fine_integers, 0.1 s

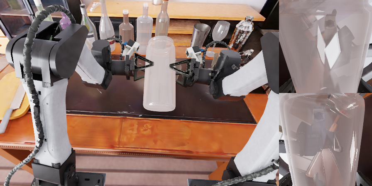R 365 -79 168, 20 98 -3, 48 -12 -87, 91. L 373 5 168, 3 -100 0, -50 -2 86, 92. Camera -86 28 531, 68 2 -74, 5 -100 2
36454,-7899,16783,-16064,-2555,-5570,9132,37308,478,16835,15442,-3894,4374,9151

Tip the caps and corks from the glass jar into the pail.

36291,-4911,18358,-15020,-5803,-7525,8838,36071,346,17702,14361,-6740,6549,7960
